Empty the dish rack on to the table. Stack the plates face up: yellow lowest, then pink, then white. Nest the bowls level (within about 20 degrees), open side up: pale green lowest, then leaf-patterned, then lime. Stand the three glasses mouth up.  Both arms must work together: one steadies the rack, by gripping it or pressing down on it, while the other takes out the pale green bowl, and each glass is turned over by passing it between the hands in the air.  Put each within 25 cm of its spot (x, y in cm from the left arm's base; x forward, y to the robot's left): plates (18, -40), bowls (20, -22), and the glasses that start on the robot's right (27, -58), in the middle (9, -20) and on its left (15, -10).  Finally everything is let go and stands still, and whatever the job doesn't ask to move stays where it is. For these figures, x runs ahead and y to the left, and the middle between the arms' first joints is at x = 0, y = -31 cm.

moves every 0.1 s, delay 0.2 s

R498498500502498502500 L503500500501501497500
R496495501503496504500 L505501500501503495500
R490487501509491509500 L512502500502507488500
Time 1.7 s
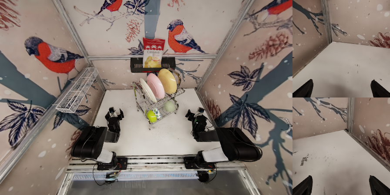C550 R609675353533525591593505464091 L430669353467514593594503533091

R486479501513486514500 L519502499503511482500
R478459500521479520500 L529503497503515472495
R471440501527473523500 L535502496504519465495
R466420500530469523487 L541502495502521460488
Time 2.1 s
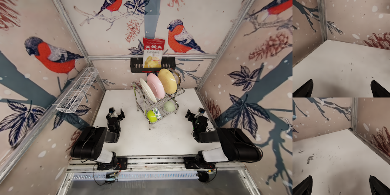C550 R607673352523523595595517473091 L434670353477517596596489525089

R463411497530467521487 L544503493500522458491
R463406494527468518485 L544499492497522457486
R465405494523469515492 L545497491496523456490
R468410492518472511490 L545494491494523456487
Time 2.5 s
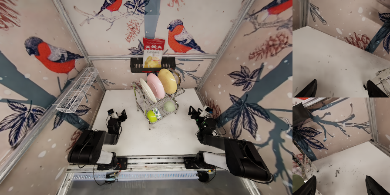C550 R599650352495495600591541506074 L446671352504520598588452506074

R470419489513473509493 L544494490491523457492
R469427486508474508489 L541491488489522458489
R469430484505474508493 L540488488488522460492
R464429481502471507488 L538483488488522461492
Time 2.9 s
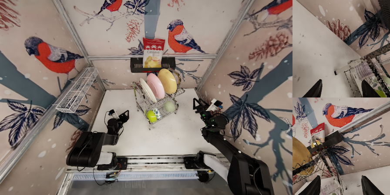C550 R591621350472473592581545538060 L459671349534520592560420495058

R461429480501469507491 L537480488487522463500
R454438484495463506485 L533479491488520467500
R449448488491458505490 L530480492488518472500
R446475502484455503491 L524483495491514479500
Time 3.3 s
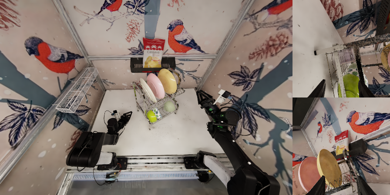C550 R581595345450464578564545562044 L469668345557516581527404500051

R447499513479454500500 L520485498494510485500
R453520519478460498500 L513488500498506491500
R459526517482465497500 L509490501500504495500
R469518508489475497500 L504491502502502497500
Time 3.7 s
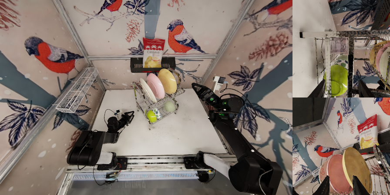C550 R564593352419475552529561574035 L475666343568513573510401509051

R477508501495483497500 L503491503503502498500
R487497495500491498500 L503491503504501499500
R493491494503495499500 L502491504504501499500
R496492496503497500500 L502492503504501500500
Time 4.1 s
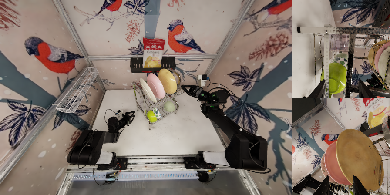C550 R558598354411480540517568572035 L475666343569513572508401510051

R497493498 L501494502
R498495499 L501498501
R498495500
R498496500
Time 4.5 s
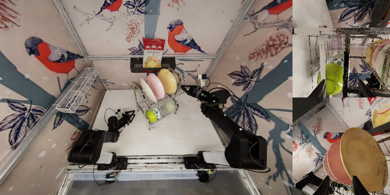C550 R558597353410480538516566573035 L476664344569510572508401506051

R498497500
hold
hold
hold
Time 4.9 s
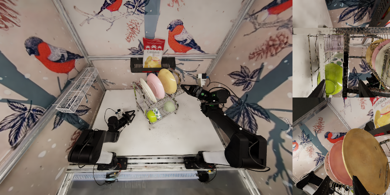C550 R557596353410479537515565574035 L476664344569510572508401506051

hold
R498498505 L504500503
R495496509500500499500 L507500506
R489493517 L513500511
R486492523500501498500 L515500516
R483494523 L517500519500496500500
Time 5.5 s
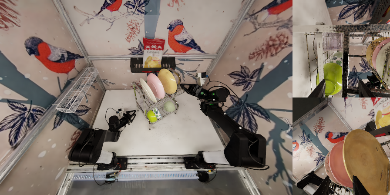C550 R555594355409479535514565575035 L479664345571510570508400506051

R483497521499503499500 L515499520499495500500
R489501516498504499500 L508500515499495500500
R491501514499504499500 L504500514499495499494
R492501513499505500500 L503503512497495499494
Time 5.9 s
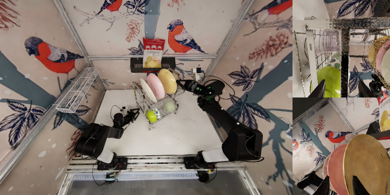C550 R548592359408481533514564575035 L486662350572509569509400504050

R491500512499504500500 L505504512497496499500
R492501510499504500500 L504501511498496499500
R496500509500504500500 L502502509498496499500
R497500509500504500500 L501503507497496499500
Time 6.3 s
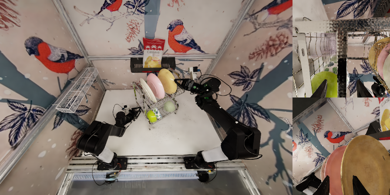C550 R545591361408482534514565575035 L489663353571509570509400504045

R496500509501504500500 L502503507497497499500
R494499508501503500500 L502502508497497499500
R495499507501503500500 L502504507497497499500
R498499506501503500500 L500505505496497500500
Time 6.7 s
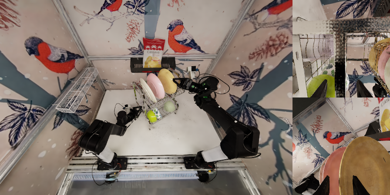C550 R543591362408482534515565574035 L490662354570508571509400503045

R500500505501503500500 L498506503496497500500
R501500505501503500500 L497505503497497499500
R501500505501503500500 L497504503497497499500
R501500504 L497503502497498499500
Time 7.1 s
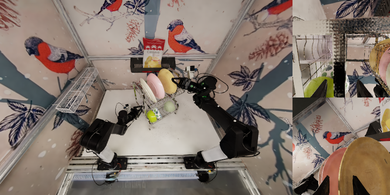C550 R542591363408482534515565574035 L491662355570509571509400504045

R501500504 L497502502497498499500
R501500503 L497502502
R501500502 L498501502
L498500501
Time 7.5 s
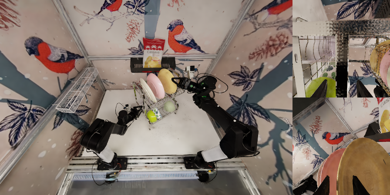C550 R542591364409482536516565574035 L491663355569510571508401506045

hold
hold
hold
L500498500
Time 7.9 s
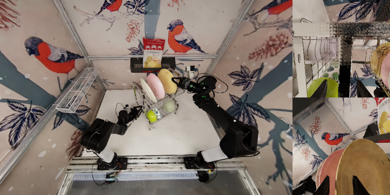C550 R542591364409482537517564575035 L491664356569511572508401508045

L500498499
L500498500
L500498499
R500499499500500500489 L500497500501500500486
R500499498500500500489 L500498499501500500486
R500498498500500500484 L500498500501500500480
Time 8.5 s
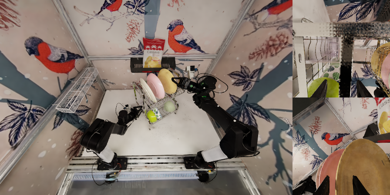C550 R542591364409482537517564575027 L491664356569511572508401508036

R500498497500501500489 L500499500501500500487
R500498497500501500481 L500499500501500500482
R500499497500501500486 L500501499500500500488
R500502499496500500491 L500502500500500500490
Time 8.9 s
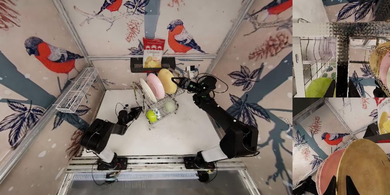C550 R542590364409480536518561577008 L491663356569510572508401506019

R502506500493500500493 L499502500500499500490
R502506500494500500493 L499502500500499500490
R501505500494500500493
R500500500494500500493 L499502500
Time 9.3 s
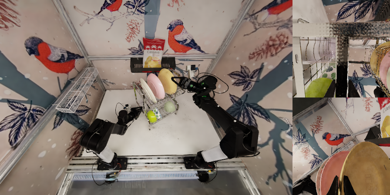C550 R542589363409480536518560578007 L491663356569510571508401506019

R500494500495500500493 L499502500
R501480500495500501493 L498502501
R501468499496499501493 L498502501
R500454498 L499501501
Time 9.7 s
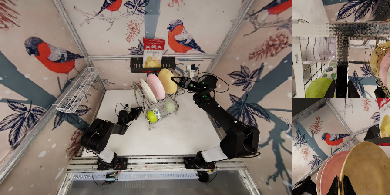C550 R542589364409482538519564575007 L491663355569510571508401506019

R500443495504498500493 L499501500
R499437489510501499493 L499502501
R498439485512505498493 L498501501
R500450467515514495493
